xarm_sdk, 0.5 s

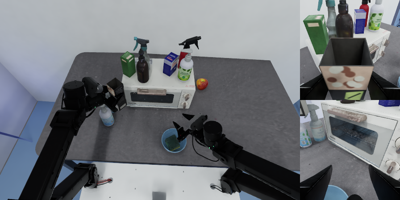R 247 -89 150, 72 61 -33, 65 -76 0, 61. L 301 188 278, 70 -63 -34, -67 -74 -1, 49. Camera -125 41 845, 56 1 -83, 3 -100 1
right.set_servo_cartesian([246.6, -88.8, 150.2, 179.2, -70.5, 41.0])
right.set_gripper_position(563)
left.set_servo_cartesian([300.8, 188.1, 277.5, -178.8, -70.3, -43.0])
left.set_gripper_position(449)

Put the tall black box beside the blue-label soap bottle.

right.set_servo_cartesian([246.7, -88.8, 150.4, 179.1, -70.4, 41.0])
right.set_gripper_position(569)
left.set_servo_cartesian([306.8, 233.5, 324.6, -178.4, -70.3, -44.6])
left.set_gripper_position(60)
